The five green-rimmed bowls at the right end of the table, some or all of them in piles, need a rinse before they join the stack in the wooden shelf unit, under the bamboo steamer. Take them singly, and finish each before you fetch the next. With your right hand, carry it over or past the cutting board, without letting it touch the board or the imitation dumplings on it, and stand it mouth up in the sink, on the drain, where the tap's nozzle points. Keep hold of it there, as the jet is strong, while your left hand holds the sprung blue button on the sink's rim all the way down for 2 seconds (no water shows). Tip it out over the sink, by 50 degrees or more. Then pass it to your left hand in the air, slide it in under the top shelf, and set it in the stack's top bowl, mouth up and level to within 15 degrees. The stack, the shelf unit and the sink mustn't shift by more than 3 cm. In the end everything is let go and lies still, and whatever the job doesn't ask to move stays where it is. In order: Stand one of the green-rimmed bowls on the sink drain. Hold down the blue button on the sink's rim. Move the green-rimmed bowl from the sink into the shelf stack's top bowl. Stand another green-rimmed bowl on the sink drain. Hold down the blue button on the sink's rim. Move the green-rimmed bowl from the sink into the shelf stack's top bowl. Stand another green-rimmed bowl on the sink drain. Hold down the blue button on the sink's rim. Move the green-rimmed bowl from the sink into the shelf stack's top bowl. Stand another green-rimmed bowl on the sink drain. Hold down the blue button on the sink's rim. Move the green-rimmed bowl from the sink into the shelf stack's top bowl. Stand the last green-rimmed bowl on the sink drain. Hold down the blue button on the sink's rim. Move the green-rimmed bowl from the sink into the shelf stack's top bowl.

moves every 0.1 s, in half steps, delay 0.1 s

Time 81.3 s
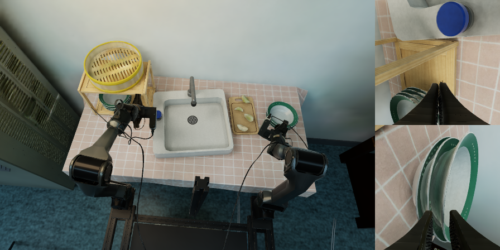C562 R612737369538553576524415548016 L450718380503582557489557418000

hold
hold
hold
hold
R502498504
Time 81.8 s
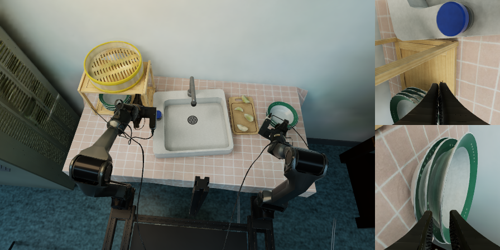C562 R612737369537554576525416548016 L450718380503582557489557418000

R505498508
R507500509502502500500
R507502509
R505502508
R505500510
R505500508
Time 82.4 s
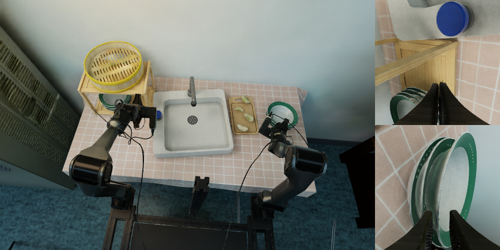C562 R613738371537554576525416547016 L450718380503582557489557418000

R504500506
R504502506
R505504508
R504504506
R504500504
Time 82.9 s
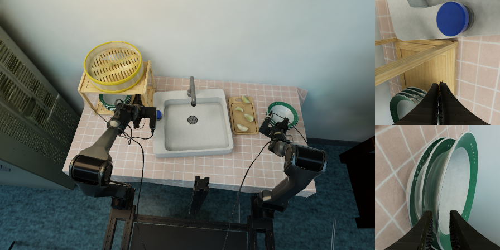C562 R613739372537554575526416548016 L450718380503582557489557418000

R502500502500500498484
R502502500500500498484
hold
hold
R502494502
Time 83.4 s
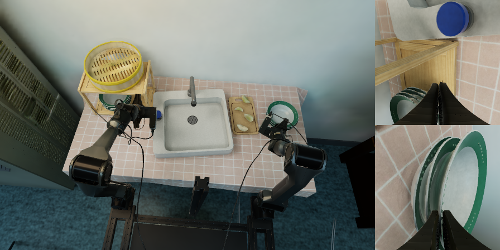C562 R613740372537555575526417549003 L450718380503582557489557418000

R502494502
R502496502
R502496502
R502494502
R500496500
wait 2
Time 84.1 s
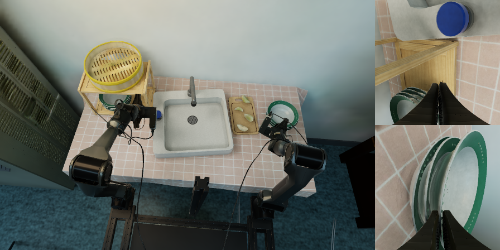C562 R613740372538555575525416548003 L450718380503582557489557418000

hold
hold
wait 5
R502474500 L506500498498502500500
R504452498500496500498 L512498495496502500500
R500436498498490500498 L525494492492506501500
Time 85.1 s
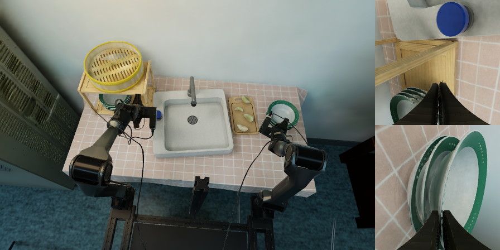C562 R613737371538554575525416548003 L450717379503582557489556418000

R496430500498488500498 L533492491488506501500
R464438507498476500498 L540490495486508501500
R435448509498468498498 L544490497486508499500
R389466513498456498498 L540492503486508501500
R353478516498446498498 L539494505486508501500
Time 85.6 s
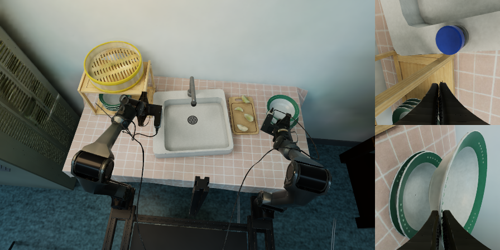C562 R607726371528554579518416551003 L457715379505586550484551415000

R331488513498442500498 L533498509488506501500
R324498508496442500498 L529498514488506501500
R324506502494444500498 L525504516490506501500
R324508502496446500498 L521508516492506501500
R326510502496448500498 L517516513494504500500
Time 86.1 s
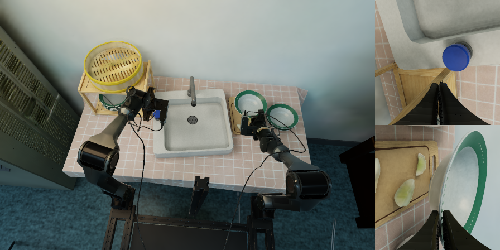C562 R570724373492555583494416554003 L464715383507590543480544412000

R326512506498450500498 L513522511494504500500
R328520506500452500498 L509530507
R328528506500454502498 L507534507
R336538505500458502498 L504538506
R342546505502460502498 L502542502
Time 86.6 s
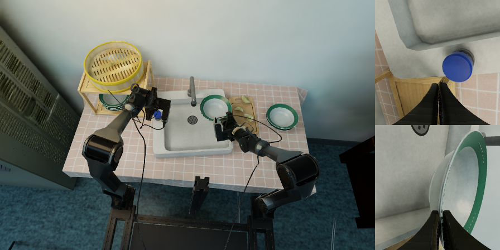C562 R535731373464557574475418552003 L465720385507591540479541411000

R374552504502470502498 L502540500
R404554504502478502498 L502536500
R446550504502488502498 L502538494
R472548506502494502498 L499544486
R487536509 L501544488
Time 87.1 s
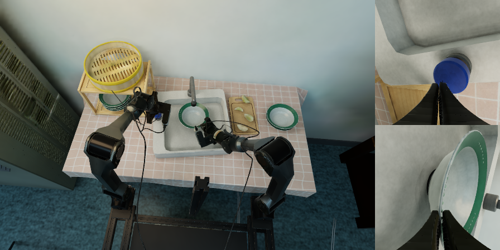C562 R518744372454558568467418548003 L464728384507591540479541411000

R493528509 L502538494
R494516506 L502534496
R496510502 L499536492
R496508500 L497550482
R498508498 L494558478
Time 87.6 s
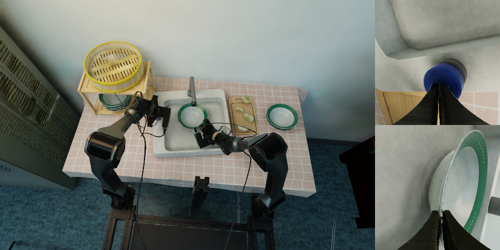C562 R518746373453555569468417546003 L465732383508590543479544413000

R498508498 L494564474494500502500
R500508500 L491572469490500503500
R498508500 L489578461486500505500
R498508498 L486584455482500505500
R500508498 L484580453479500508500
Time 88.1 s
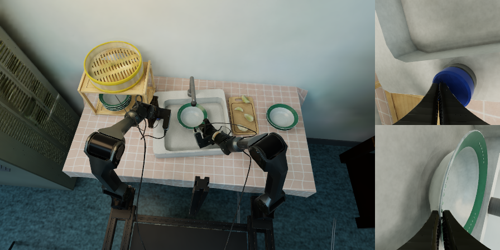C562 R517746373453555569469417545003 L466733386511585551480552417000

R502506498 L484578451477500508500
R502506498 L484578449475500510500
R502506498 L482576447473500510500
R502506498 L482576447473500510500
R502506498 L482576447473500510500
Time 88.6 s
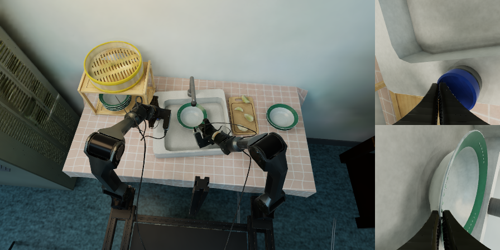C562 R517746373453555569469417545003 L466733387512584554481555419000

R502506496 L482576447473500510500
R502506496 L482576447473500510500
R502506498 L482576447473500510500
R502504498 L482576447473500510500
R502504498 L482576447473500510500
R502504498 L482576447473500510500
R502504498 L482576447473500510500
R502504498 L482576447473500510500
R502504498 L482576447473500510500
R502504498 L482576447473500510500
R502504498 L482574447473500510500
L482574447473500510500
L482576447473500510500
L482576447473500510500
L482576447473500510500
L482576447473500510500
L482576447473500510500
L482576447473500510500
L482576447473500510500
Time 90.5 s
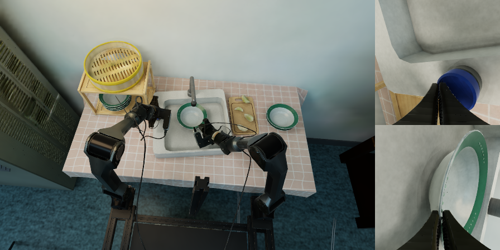C562 R517746373453555569469417545003 L466733387512584554481555419000

L482574447473500510500
L482574447473500510500
L482576447473500510500
L482576447473500510500
L482576447473500510500
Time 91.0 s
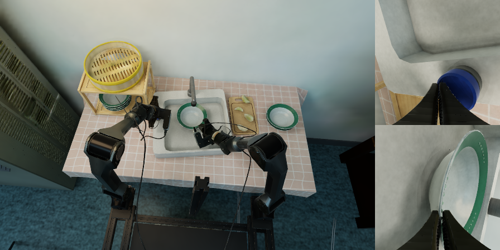C562 R517746373453555569469417545003 L466733387512584554481555419000

L482576447473500510500
L482576447473500510500
L482576447473500510500
L482576447473500510500
L482576447473500510500
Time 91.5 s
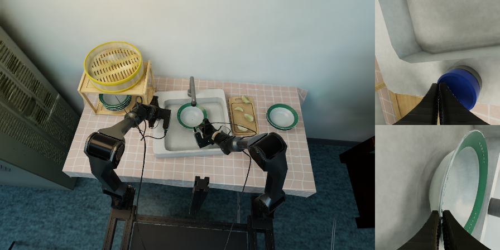C562 R517746373453555569469417545003 L466733387512584554481555419000

L482574447473500510500
L482574447473500510500
L482576447473500510500
L490530471473500510500
L498486494473500510500
L495466486471500510500
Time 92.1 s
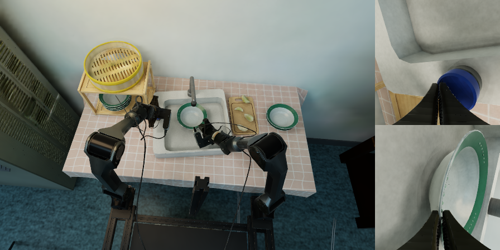C562 R517746373453555569469417545003 L466732387510586549480550416000

L495444482481500508500
R502478496 L502442470492504503500
R502454494 L514430469504508498500
R506428469496502504498 L534434451517518493526
R508404451497502510498 L551444434525526490526
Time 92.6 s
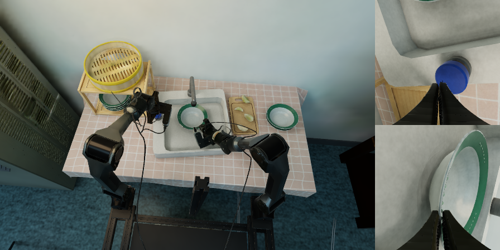C562 R519745370454560565466420550003 L468721382510589544476545414008

R510390421492508525498 L571466406535538483518
R511378405489514539498 L588480391544546478500
R500500500500500500497 L500500500500500500500
R500500500500500500498 L500500500500500500500
R505498486 L489498507
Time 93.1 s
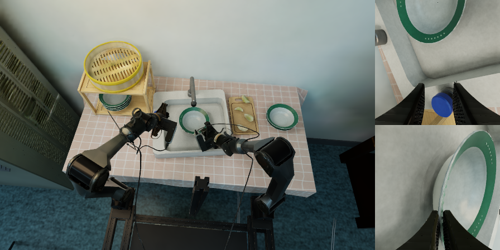C562 R520746366455564562464423553004 L477718370524582552465557426026

R505498490 L503502484
R506498494 L504498494
R506498494 L502494500
R504498494 L502494500
R504498494 L502494500
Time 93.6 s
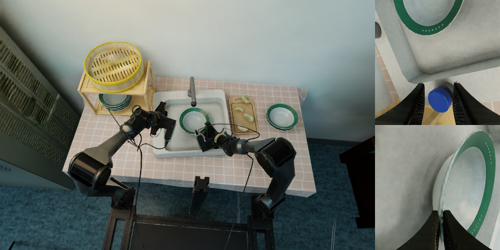C562 R520746365455565562464424554004 L476718369523583551465556425026

R504498494 L502494500
R504500496
R502500498
R502498498
hold
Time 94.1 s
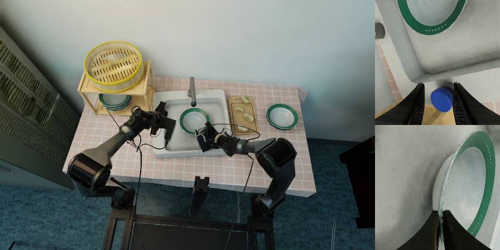C562 R521746365456565562464424554004 L476718369523582552466557426026

R498472502504502504497
R496444506511502509497 L500500500
R495420508515500511497
R493406509519500515498
R492398501519500517498
R488386503522500518498
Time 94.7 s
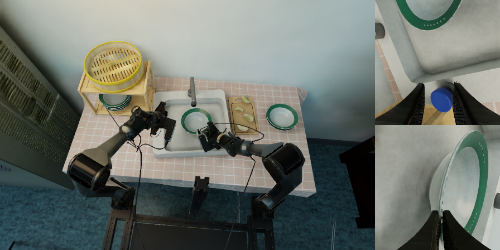C562 R523740363456565562465424555003 L476718369523582552466557426026

R487390485516502523498
R487402467510504525498
R490424451497512534498 L515502481508508495500
R492438444485522543498 L529502462515516493500
R491444457473536558498 L555502429529530484500
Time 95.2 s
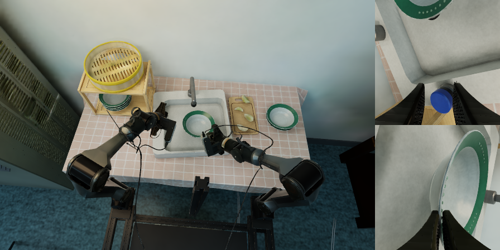C562 R525730350453565559477426562003 L478718366527580554464560429026

R488448471467548567498 L573500406538542475500
R483448491464556573498 L574498400542546473500
R480446504466558573498 L571496404542546471500
R477446516464562575498 L554492427532536475500
R476444522466562575498 L540490447524526480500
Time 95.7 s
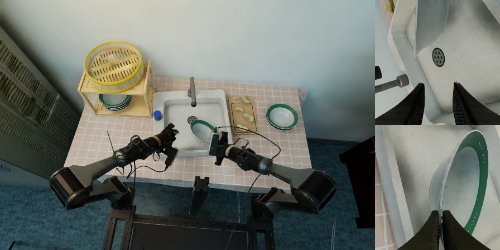C562 R525730342452568556530453583003 L491719346556559559458581459026

R476444526470560573498 L524490474515514487500
R478444528473554566498 L511492489507506493500
R478444528484542555498 L504494500
R478444528494532545498
R476444528507516532498
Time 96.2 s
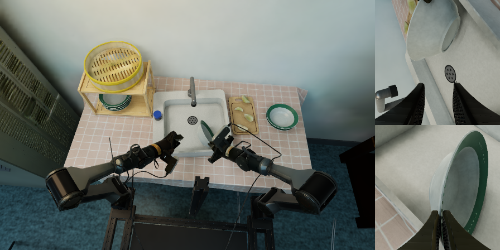C562 R524729342452568556569490572003 L494718343562552558459585467026

R478448526512508523498
R478450526521494508498
R478452524532482495498
R478454524545466480498
R478452526554454470498
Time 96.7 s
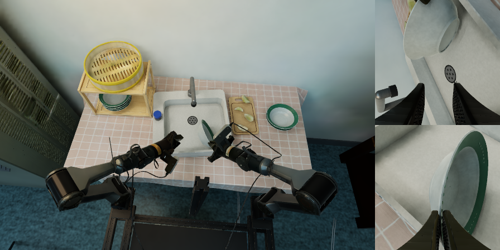C562 R524729342452567556566486574003 L494718343562552558460585467026

R478450526561446463498
R478450528567440457498
R478450528571436454498
R478448528572434452498
R478448528573436454498
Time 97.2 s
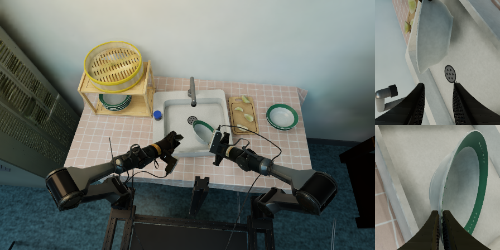C562 R525730342451568555521447582003 L494718343562552558460585467026

R478448528571436454498
R478448530565444461498
R478448530560452469498
R476448530552460478498
R476446530547466482498
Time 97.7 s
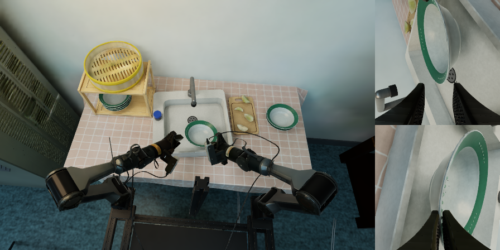C562 R526731342451568555472428563003 L494718343562552558460585467026

R476446530538478495498
R476446530528488504498
R476446530523496512498
R476446530521498514498
R476446530521498514498
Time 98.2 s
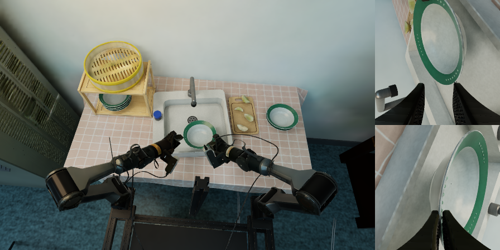C562 R527731342451568555457427552003 L494718343562552558460585467026

R476446530519500515498
R476450528519500515498
R480456524515500513498
R487468517511500509498
R493484509504500504498
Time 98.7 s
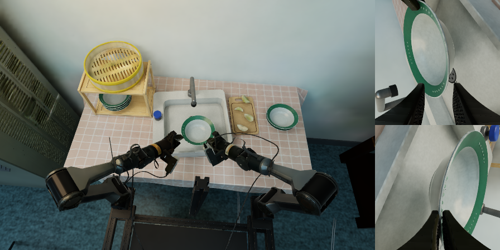C562 R524725345448560560461420546003 L494718343562552558460585467026

R498496502
hold
hold
hold
L513512509500500496500
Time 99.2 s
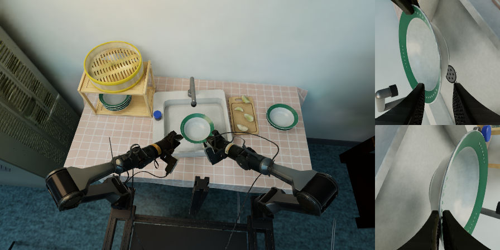C562 R524724346447560560461420545003 L494718343562552558460585467026

L528522520502500494500
L530526522
L526524520
L522520518
L522518518
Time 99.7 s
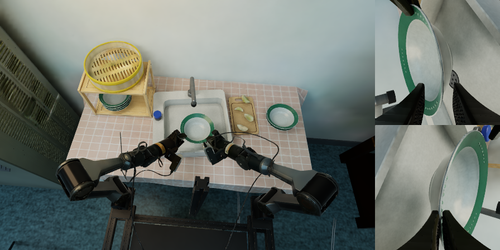C562 R524724346447560561461420545003 L499722347564549559463587467026

L515516513
L507514507
L502512502
L498510500
L498510498498500502475
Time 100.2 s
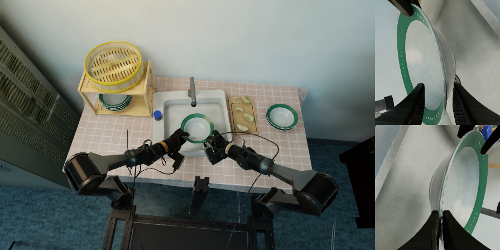C562 R524724346447560560461420545003 L501723348564549559464587467026

L498510498498500502475
L498508498498500502488
hold
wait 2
R500502498500500500514
R500502498500500500514
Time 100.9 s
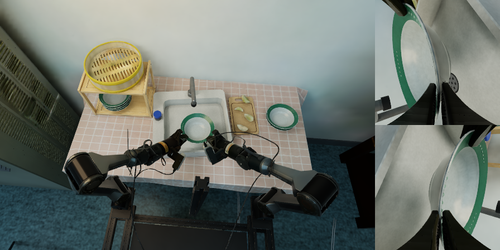C562 R524724346447560561461420545004 L500724348564550559463587467004

R500502498500500500510
hold
R511490487
R524478474
R540476469498504498500 L477502494500496502497
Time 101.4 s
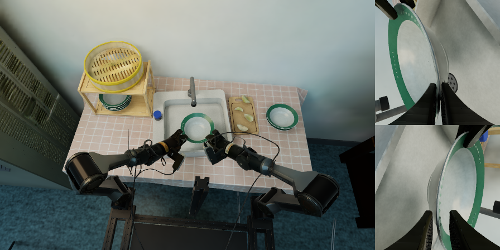C562 R524721345446557562463418543016 L500724348563550559463586466004

R554488468496508498500 L457506487498494502497
R588510491496524498500 L410504479496484504497
R620532515498540500500 L374500476494474504497
R645550535500554500500 L350492478496464504497
R654554546502562502500 L340486483498458502497
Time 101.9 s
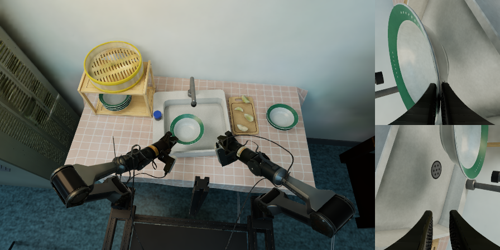C562 R542722345458557570471418550016 L483723345555552565466586462004

R659550552504568502500 L339482489500448502497
R661552553504572502500 L339482491500442502497
R665552551504576500500 L354488500500440502497
R668550549502578498500 L368496504498442504497
R670548545502580498500 L381498519498444504497
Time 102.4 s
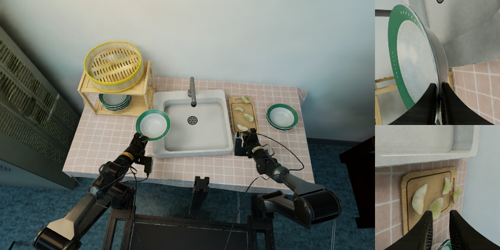C562 R573731357497554584499416554016 L452718346525549583484587454004

R672546541502580496500 L386498529496444504497
R660538539504576496500 L394494551498448502497
R649532536506570496500 L401490568498452502497
R616526527506554496500 L408484586504460500497
R588520517504542498500 L415480593506466500497
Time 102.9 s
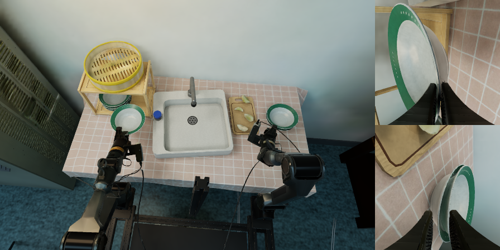C562 R601739364536553577522415548016 L433719354495553585499585447004

R551512508502524500500 L420484599508472499497
R526506502500514500500 L422488601508474499497
R514504499500506500500 L439492585508482499497
R508502499 L453496566508486499497
R506502500 L471494538508492499497
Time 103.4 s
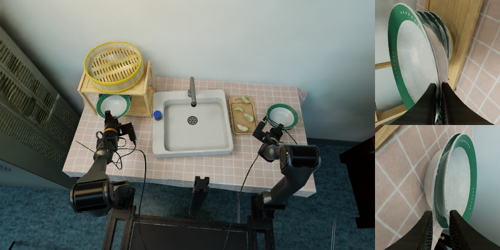C562 R609741366547552572527414544016 L417720373479552583509585448004

R506504500 L483494519506496500497
R504502500 L493492509
L496492506
L496492506
L496492504
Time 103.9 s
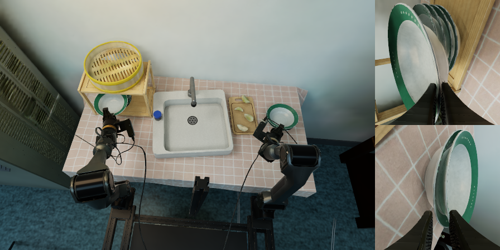C562 R609741366547552571528414544016 L416720375478551583510586450004

L496494504
L498496502
hold
hold
hold
